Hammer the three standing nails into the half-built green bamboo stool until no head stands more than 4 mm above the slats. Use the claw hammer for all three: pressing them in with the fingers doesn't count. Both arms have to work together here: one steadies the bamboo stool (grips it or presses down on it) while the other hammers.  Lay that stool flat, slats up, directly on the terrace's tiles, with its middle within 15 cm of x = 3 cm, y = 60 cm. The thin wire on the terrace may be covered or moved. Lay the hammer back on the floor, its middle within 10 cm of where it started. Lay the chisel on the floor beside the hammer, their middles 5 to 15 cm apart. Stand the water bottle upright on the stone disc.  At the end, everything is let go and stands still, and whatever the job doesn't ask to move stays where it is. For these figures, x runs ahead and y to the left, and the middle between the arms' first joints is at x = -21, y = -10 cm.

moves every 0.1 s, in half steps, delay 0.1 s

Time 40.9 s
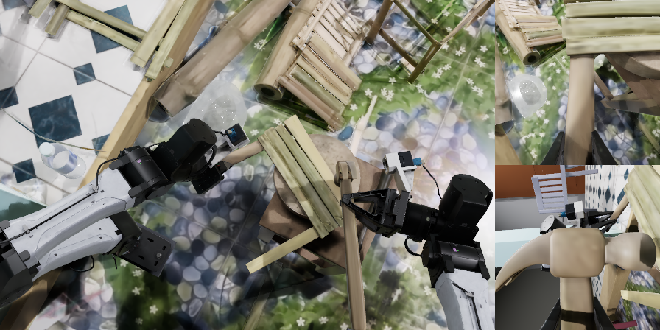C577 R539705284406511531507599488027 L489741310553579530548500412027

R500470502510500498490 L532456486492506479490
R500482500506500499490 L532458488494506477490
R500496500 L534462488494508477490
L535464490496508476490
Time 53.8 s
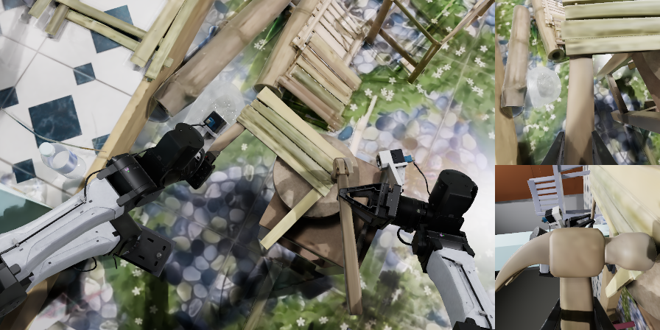C577 R541720289406510531505598483027 L482741316546575547570502429027

R502428510521500494490
R502444510519500494490
R501472504512500498490
R500486502
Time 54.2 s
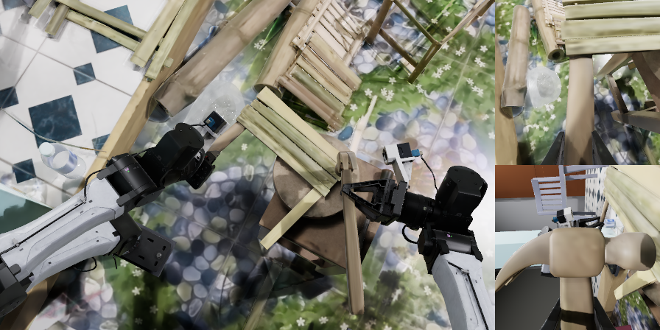C577 R541713290406510532507599490027 L482741316546575547570502429027

R500486502
R500486502
R500486502
R500486502
R510490510507506495490 L498496500500500498490
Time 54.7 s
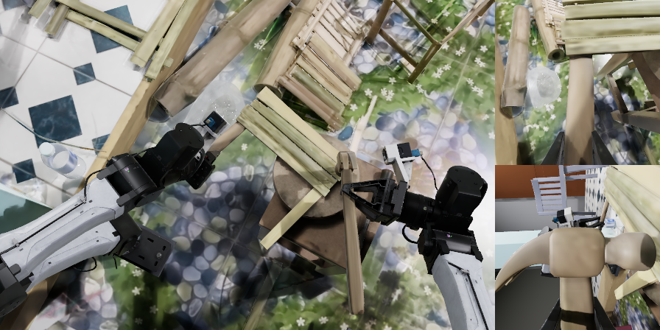C577 R541713290406510532507599491027 L482741316546575547570502429027

R519496517507510493490 L494492503
R538504532508518488490 L489482504497500494490
R554514541507526484490 L485474507497500492490
R571524546507532480490 L487464506496500489490
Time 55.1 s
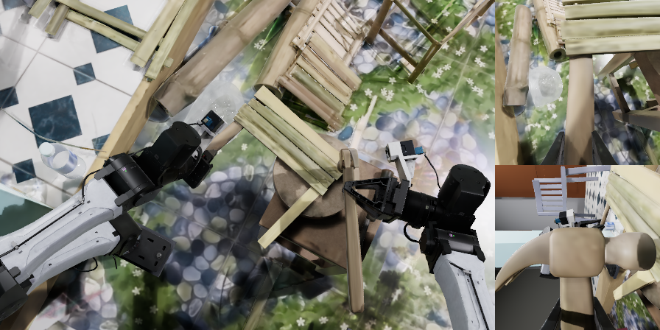C577 R544711292407511536510599495027 L479740317545576548571503429027

R576532547504534479490 L493456505495502485490
R577538545502532477490 L498454509495498483490
R577542541500530478490 L500452512496494478490
R578546538498530476490 L499454516500482478490
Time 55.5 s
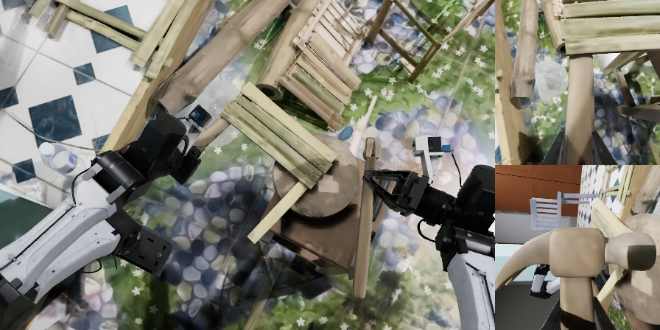C577 R554713298415517550519598498027 L473739318541579546573502432027

R579550534496530476490 L494456523504472475490
R581550530496528476490 L490460532506462477490
R584550527496528476490 L481464542508450476490
R586548523495526474490 L478468549508444476490
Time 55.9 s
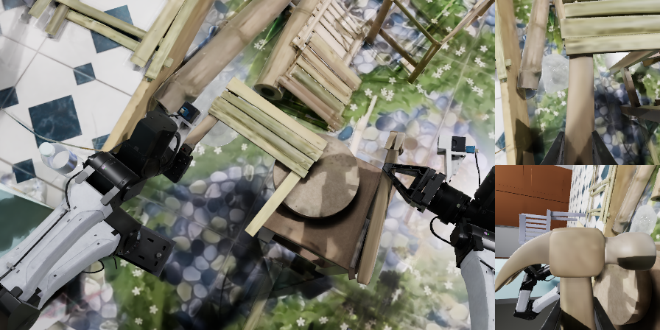C577 R565717302425525561529596496027 L468739320534579551581503441027

R585548519493524475490 L476472549510440476490
R584548515493522475490 L475474549510440476490
R583550511491522475490 L475476551512438475490
R583556507489522474490 L473476554514438475490
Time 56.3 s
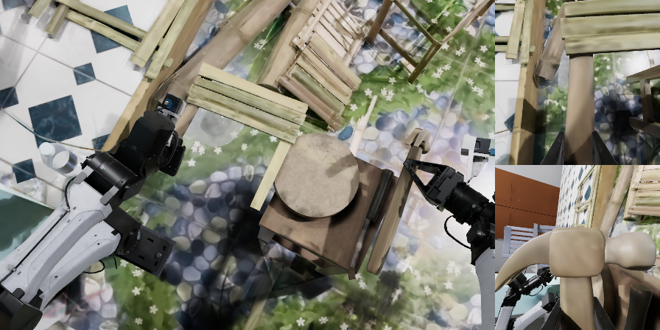C577 R576721304436534569540591492027 L460740324518579559593506464027

R580558506487520474490 L476474555516438475490
R580562504487518474490 L482470556517440470490
R578566502485518476490 L487466561521440468490
R575570500483516477490 L487464563524438467490
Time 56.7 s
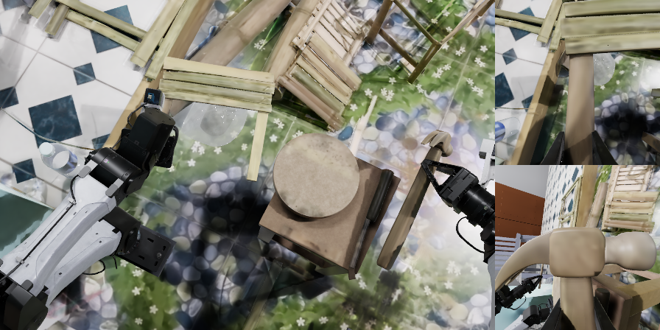C577 R587727305448543574549586485027 L450744327496581559599512490027

R573572499482516477490 L490460567528438466490
R569574499482514477490 L491458571530438466490
R567578498482514479490 L489456575533438468490
R562582497482514479490 L490452579537438467490
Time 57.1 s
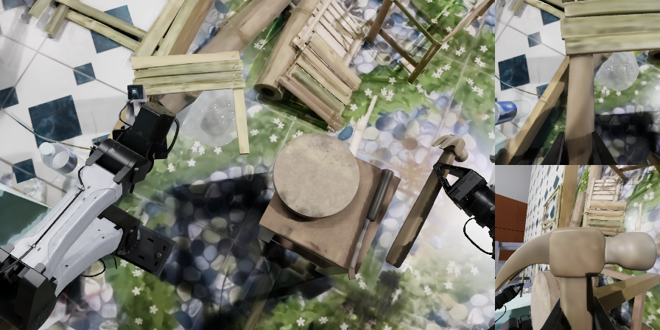C577 R596736305457553574557579476027 L442747329478581554597516515027

R560584497480512479490 L493448585541438468490
R559584499482512479490 L492450587543438470490
R557586500482512479490 L490454587544438472490
R555586502482512479490 L487462584544440472490
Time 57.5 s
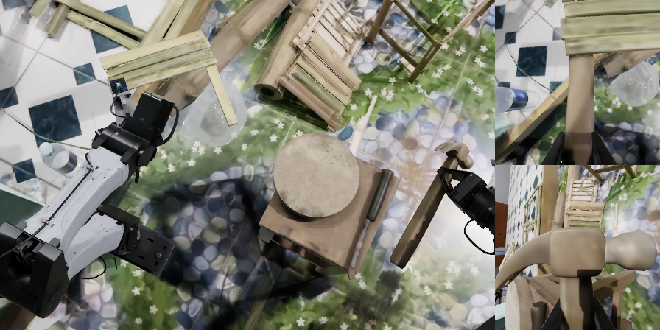C577 R602747305465562570561572467027 L435748333463579548590518540027

R553588500484510481490 L485466582544442474490
R549590499482510481490 L482472581544444476490
R545590500482510481490 L482476581545444478490
R542590498482510481490 L478482581545444480490
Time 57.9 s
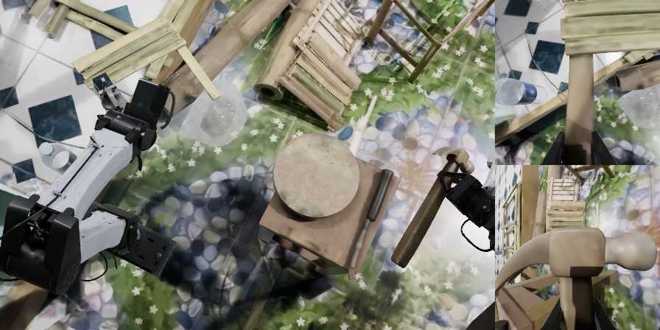C577 R606758305472570566565564460027 L428750336451578540578518560027

R540590497482510481490 L474486582545444481490
R537594493482510481490 L470492581545446481490
R535596490482510481490 L470498581546448483490
R530598486480510481490 L470502579546450485490
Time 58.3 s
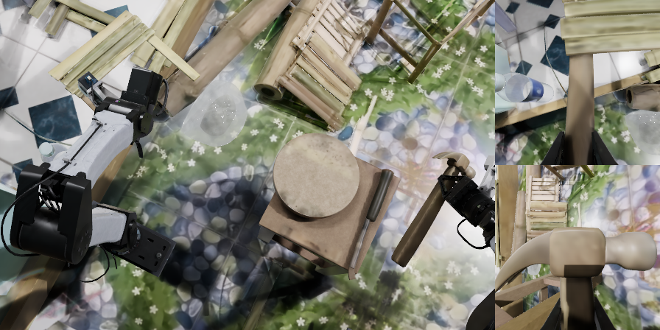C577 R611769305480575563568557453027 L421755339443577529563518576027

R525600483480508481490 L470506579546454487490
R524608475476508480490 L466514579547454489490
R523616469474508478490 L460520579545454492490
R520604466476508480490 L468512579545460492490
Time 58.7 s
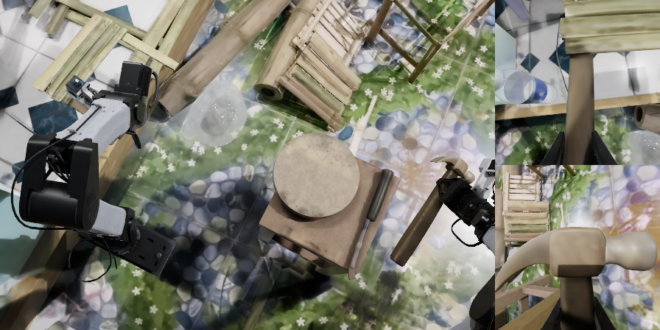C577 R614781305488581558571548448027 L413763341438576519548518586027

R517600462476508480490 L469510577546464494490
R517596460476510480490 L470510579548464493490
R517600458476510480490 L463518578546462496490
R516604452474510480490 L461522574544462496490
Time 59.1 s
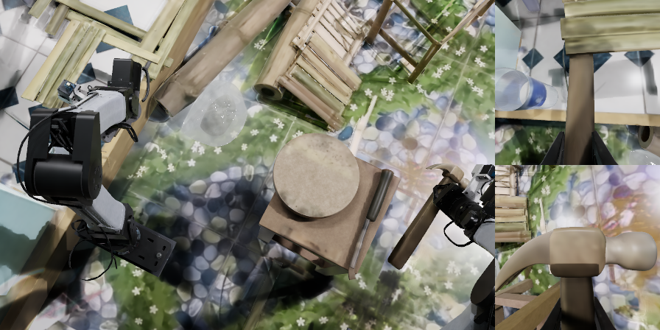C577 R617791303496585552573538443027 L407769343436576512536517592027

R514606443472510481490 L459522575542462498490
R513604439472510479490 L459522575543462500490
R513602437472510479490 L455524575543462500490
R513600437471510477490 L454526571541462503490
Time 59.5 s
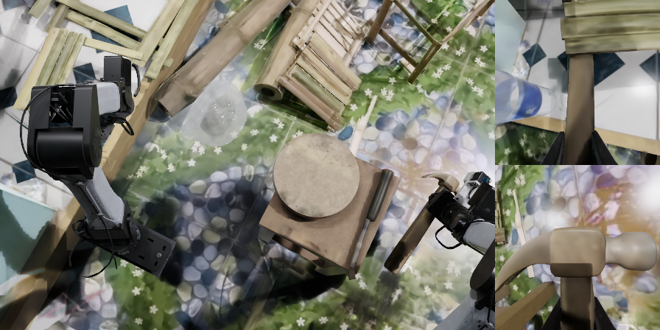C577 R618803299504589545573528438027 L401777345434575504524516596027

R514598432471510477490 L453528568541462503490
R513596426469510475490 L453528568539462503490
R512594423469510475490 L455532565539464503490
R511594419469510475490 L455534563537468503490
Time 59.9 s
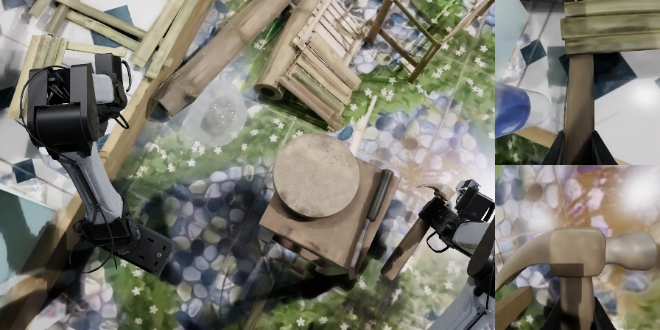C577 R620814294513592538574516435027 L394785347434575496511515598027

R510594423472508479490 L458540559535472504490
R509596425474508480490 L461544556533476504490
R507596438477508484490 L465546555533482502490
R507590450481508487490 L470542556533484502490
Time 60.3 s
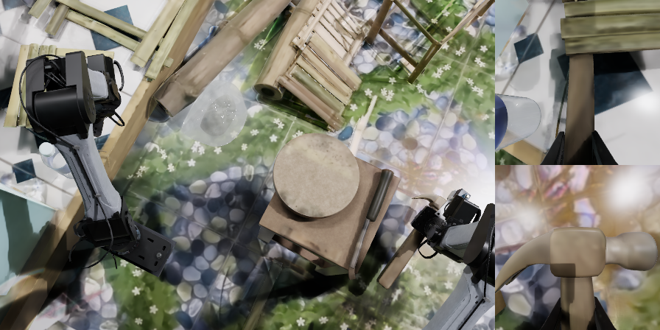C577 R619826288518593531574508433027 L389794347434575491504516599027

R509576462486506488490 L472534558533488502490
R510564466488506488490 L476528559533490502490
R507552462488506488490 L480518559533490502490
R505550458486506490490 L486514557533490502490
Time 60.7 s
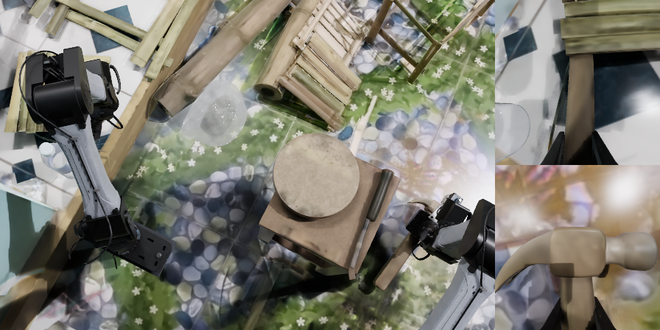C577 R620833289520593532574507433027 L387800347434575490502516599027

R502548453484506493490 L488512557533490502490
R501548451482506493490 L489514553531490500490
R499548449482506493490 L491514548529490501490
R499548449482506493490 L492516544527490501490
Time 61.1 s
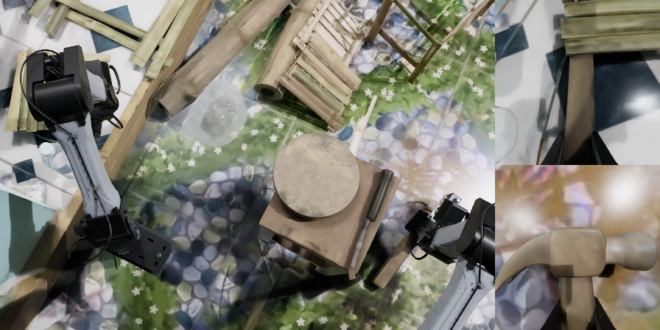C577 R621836289521592532574507433027 L386802349434575492502513599027

R499550449482506493490 L493518540524490500490
R499546449482506493490 L492516536524490500490
R498538447483506495490 L494510532522490500490
R496532448483506495490 L495508529520492498490
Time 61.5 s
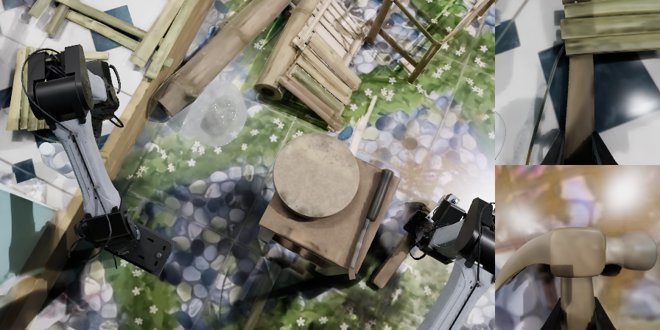C577 R621839289521592532574507433027 L386804351434574493501510599027

R497530450483506495490 L495506529520492498490
R499530449483506495490 L495506529520492498490
R499530449483506495490 L495506529520490498490
R497528452483506495490 L497504527518492499490
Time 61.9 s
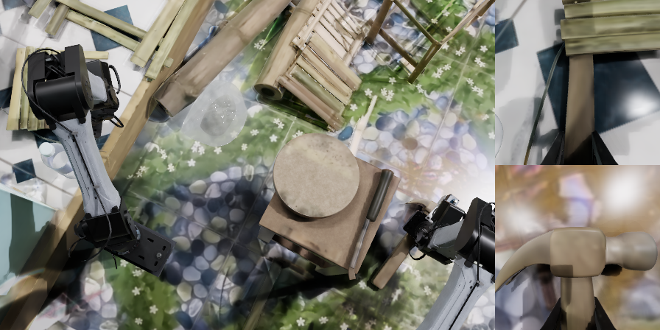C577 R621840288522593531574505432027 L385805351434575494501509600027

R499520462487504496490 L498500525516494499490
R499510472489504498490 L500498520514496499490
R498508478494502499490 L501496518512496500490
R497506482 L500496512508498499490
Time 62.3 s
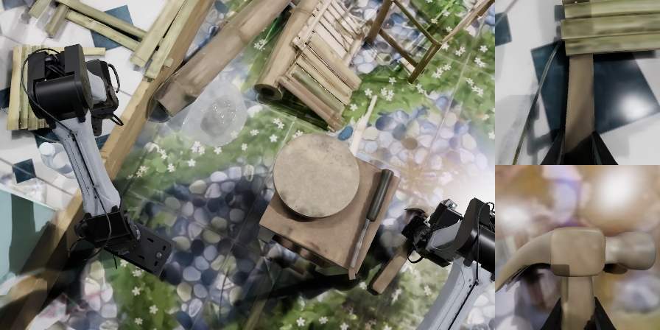C577 R621842284524593526573500431027 L385805353434575496498504600027

R496506487 L499496508
R494506491 L501496504
R493506493 L500496502
R493506493 L498496502
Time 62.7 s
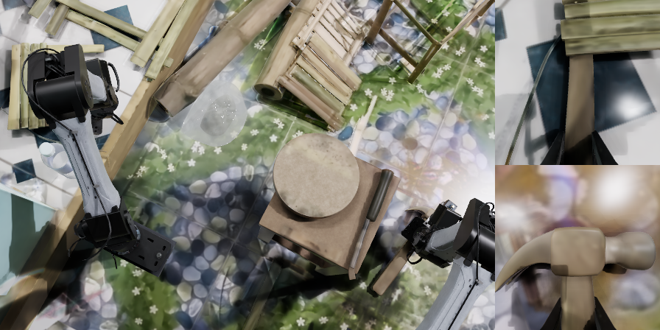C577 R621842284525593526573500431027 L385805354435576497498502600027

R493506493 L498496502
R493506493 L498496502
R493506493 L498496502
R495504493 L498496502
R495504495 L498496502
R493504495 L498496502
R493504495
R495504495
R495504495
R495504495
R495504495
R495504495 L500498502499500496490
R495504495 L500500502498500490490
R497504494496500501539 L502500500496500491540
R497504492496500501539 L502500498497500494540
R497502494498500500532 L505502495497500496532
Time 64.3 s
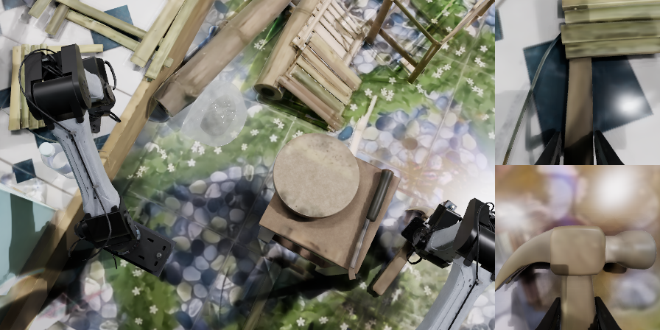C577 R622842283526593525572499431063 L384804356436577498497500600064

R500500500500500500500 L500500500500500500500
L500500500
hold
hold
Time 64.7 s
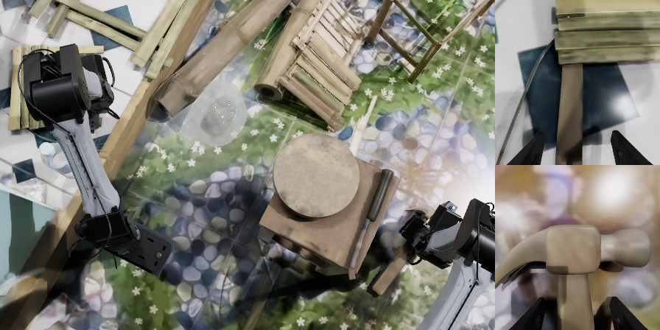C577 R622842283526593526572499431065 L383803358436576499497498600066

L502504491
L502504489
L502504489
R500496500 L502502489
R500490500 L502498491
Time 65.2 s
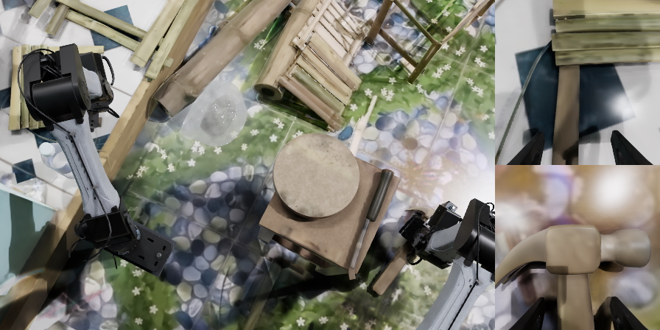C577 R622842283526593526572499431065 L383803358436577499497499600066

R500474500 L501484494
R500458500 L498472498
R499410506 L500432500500502500520
R504362520504496497500 L502400500498504500520
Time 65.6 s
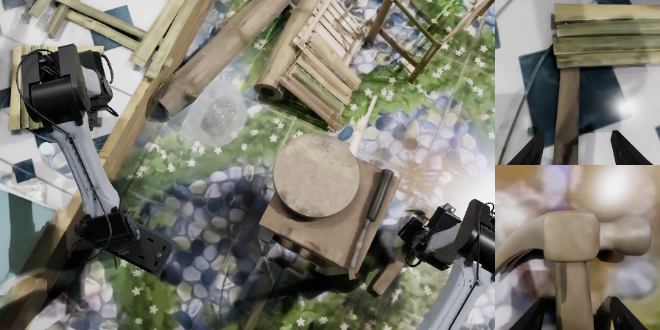C577 R618841277522595520572498431065 L383798359435576499497498600075

R510324553511490492475 L513374494496510501510
R519356570518490489475 L514414489494510501500
R503366562515486491486 L522422478488512500500
R483372538506482497500 L530424462482514499500
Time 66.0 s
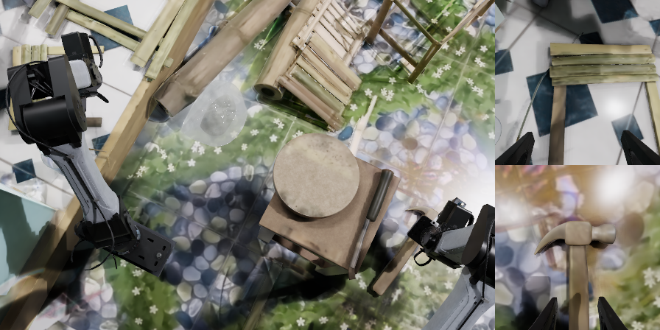C577 R619820283524594525574499433041 L382778362434575505499492600085

R468352526502478500500 L536398455480516502500
R471328544508476497500 L540380450486520503500
R473324550509476496500 L537384438487522504500
R472350534504478497500 L531426427482520503500
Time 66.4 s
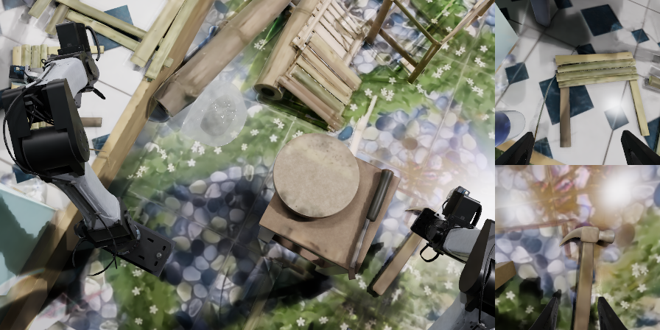C577 R614798286521594527581499441041 L387757357433574511507492599085

R469376520500480500500 L526460430480518504500
R475388517500482500500 L521480437480516502500
R483410519502486500500 L518496454482512501500
R484400525506486497500 L515496459486512503500
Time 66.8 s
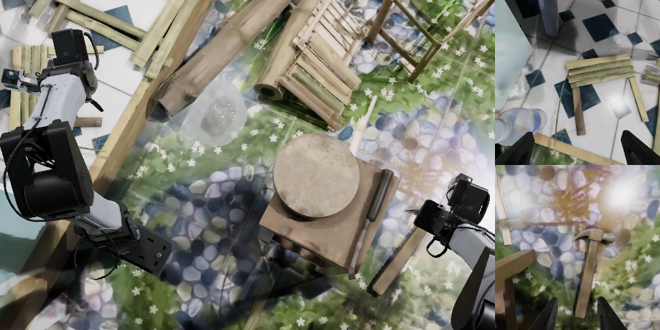C577 R609785286517595525585498448041 L390749348433573511513496599085

R485392531509486496500 L515498461488514502500
R482376534509484496500 L516500452488514502500
R488388535513488496500 L512498465492512501500
R486388533511488496500 L510506468492514501500
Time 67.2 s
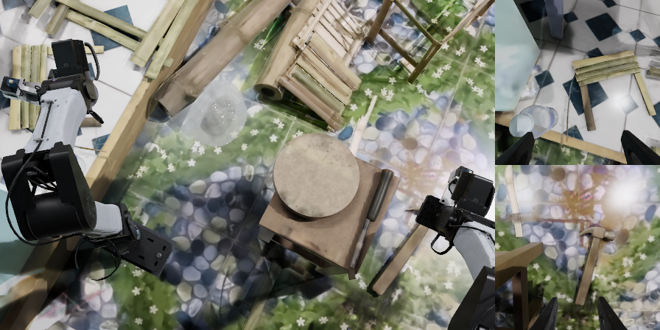C577 R606774289515595526588498453041 L391746342432573513517498599085

R480390526509486496500 L510512464492514501500
R477380529509484496500 L513516459492516503500
R483390528511486496500 L509512474496514503500
R479388528513486496500 L510512478498514502500
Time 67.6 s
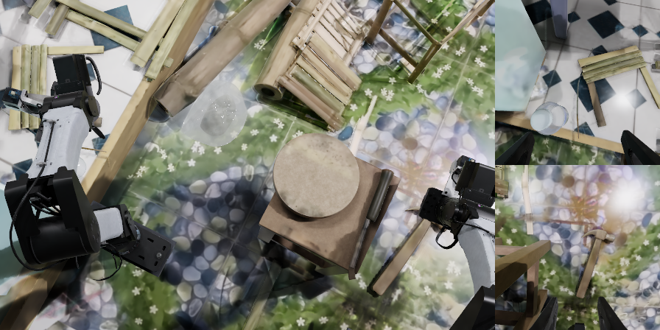C577 R603763291514596526591498458041 L392747335432572515522501597085

R472388525512484498500 L508516476498514502500
R465380529512482498500 L510520468496516503500
R474394527514486497500 L509516480498512500500
R476402525514486497500 L507516484498512500500
